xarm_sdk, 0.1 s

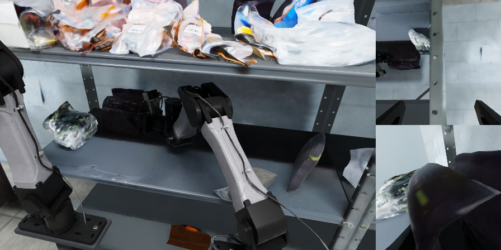R 450 229 75, 27 96 -1, 94 -27 -20, 60. L 110 509 230, 82 0 -58, 2 100 3, 92. Camera -329 -153 531, 84 19 -51, 22 -97 0
right.set_servo_cartesian([450.4, 228.9, 74.8, -92.7, -78.5, -13.1])
right.set_gripper_position(552)
left.set_servo_cartesian([110.0, 508.6, 229.6, 177.4, 54.8, 176.7])
left.set_gripper_position(850)

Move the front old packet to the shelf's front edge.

right.set_servo_cartesian([447.2, 233.8, 61.4, -103.5, -77.3, -2.9])
right.set_gripper_position(152)
left.set_servo_cartesian([110.0, 508.6, 229.7, 177.4, 54.9, 176.7])
